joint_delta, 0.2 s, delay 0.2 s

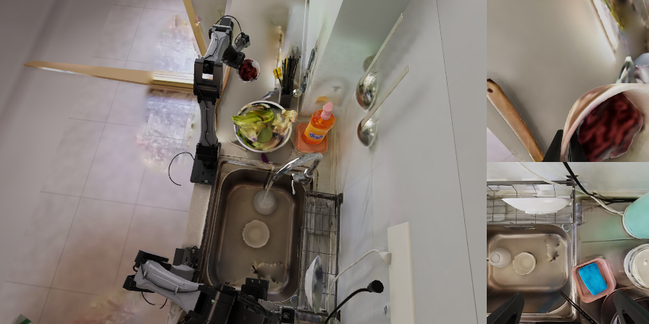R joints -12 76 99 -85 -5 -11, 273 -273 527, 47 0 -88, 0 -100 0, 92. L joints 89 120 105 -65 23 24, 69 673 327, 37 14 -92, 84 -48 26, 7. Camera 203 -189 1428, -5 35 -94, 99 14 0

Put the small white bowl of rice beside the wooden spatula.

R524479451526512511500 L501646633486517504493
